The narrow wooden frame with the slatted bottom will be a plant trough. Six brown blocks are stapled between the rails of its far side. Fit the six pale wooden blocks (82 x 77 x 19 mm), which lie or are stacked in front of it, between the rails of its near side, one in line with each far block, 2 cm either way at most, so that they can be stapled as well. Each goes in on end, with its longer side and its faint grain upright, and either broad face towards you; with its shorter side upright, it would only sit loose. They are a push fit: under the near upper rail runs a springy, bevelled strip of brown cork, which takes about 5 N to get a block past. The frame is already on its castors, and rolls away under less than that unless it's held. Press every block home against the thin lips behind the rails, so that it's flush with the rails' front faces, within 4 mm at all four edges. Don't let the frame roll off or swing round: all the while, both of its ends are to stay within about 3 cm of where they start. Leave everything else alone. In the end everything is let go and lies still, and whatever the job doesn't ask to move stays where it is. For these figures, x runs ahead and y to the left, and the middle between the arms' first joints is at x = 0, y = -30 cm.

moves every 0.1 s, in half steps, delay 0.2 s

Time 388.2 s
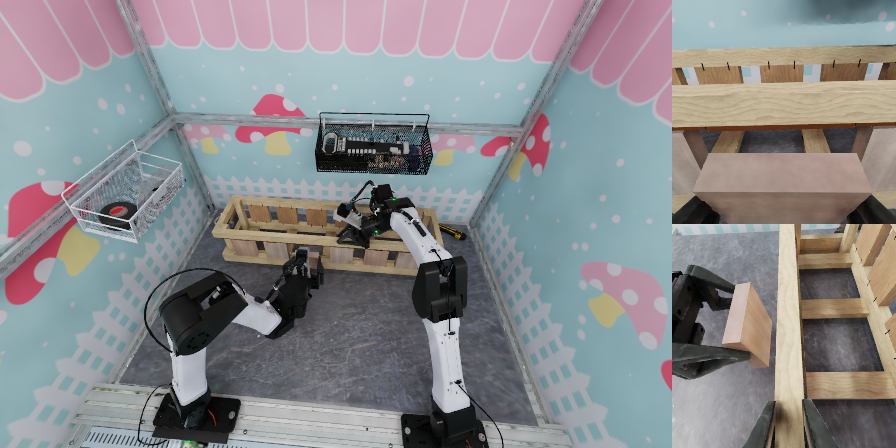C545 R508665389419558506508501600019 L483676381509510599600501491077

hold
hold
hold
L504500520504498496490
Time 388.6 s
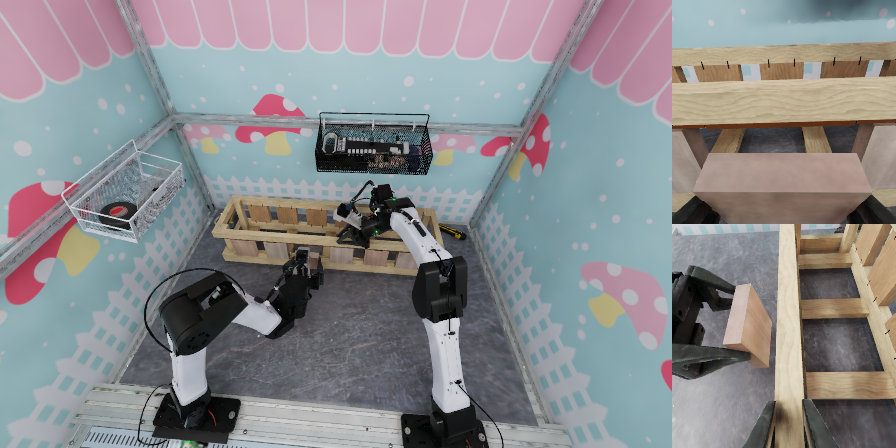C545 R508665389419558506508501600019 L483677381509510599600502491077

L505502540506496494490
L508502548506498494490
L509510543
L508518529
L510520523
L509534515496502502490
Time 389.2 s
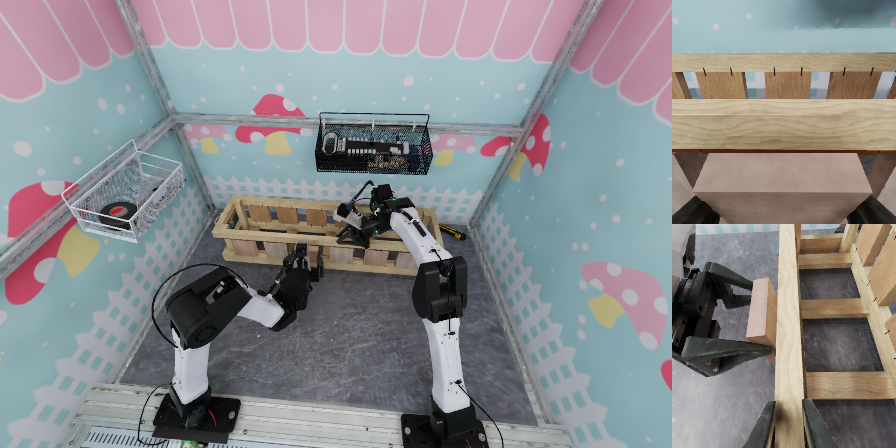C545 R508665389419558506508501600019 L482676387506508599600500494077

L509546511492500505490
L507548508487500507490
L507552508481500510490
L505544508477500508490
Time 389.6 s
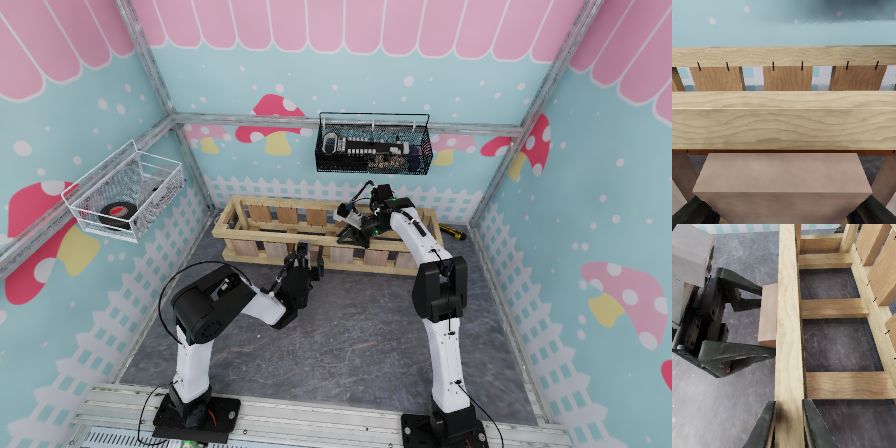C545 R508665389419558506508501600019 L482679389506510599600500494077

L503544508471502510490
L498544506467502511490
L498544504467502511490
L499536508471500508490
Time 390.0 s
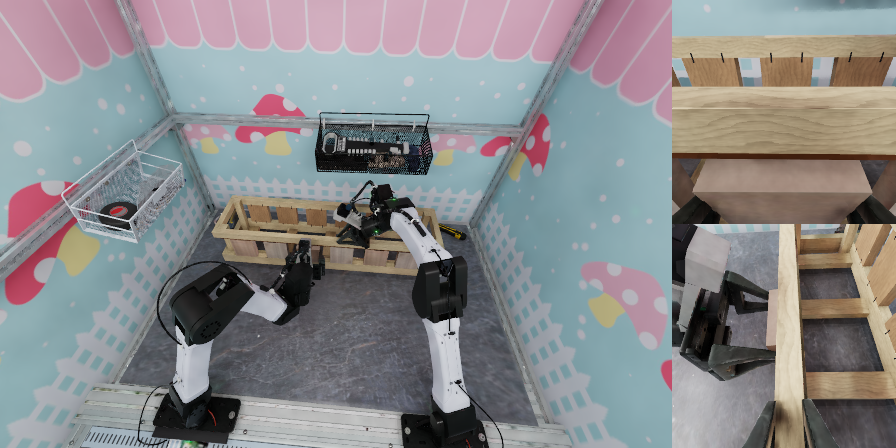C545 R508665389419558506508501600019 L483680390506516599600500494077

L501528510474500506490
L501514516484500503490
L504502522492500501490
L504500520
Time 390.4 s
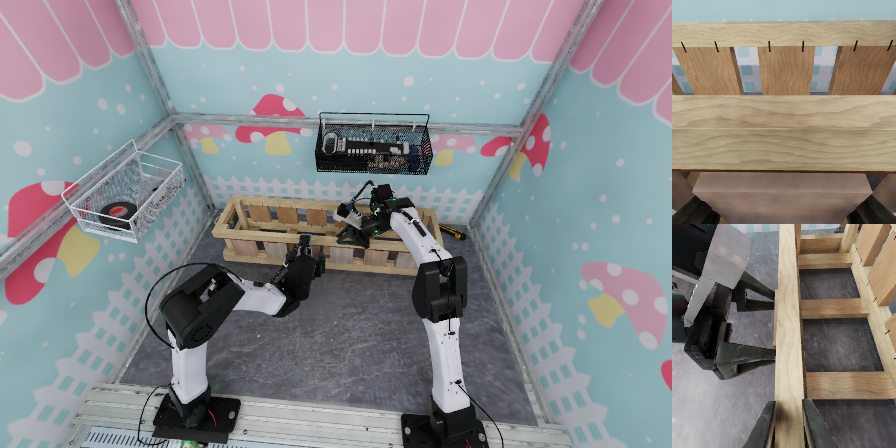C545 R508665389419558506508501600019 L483680392506525597600500494077

L503500518500500498490
L503500514
L503500514
L503500514
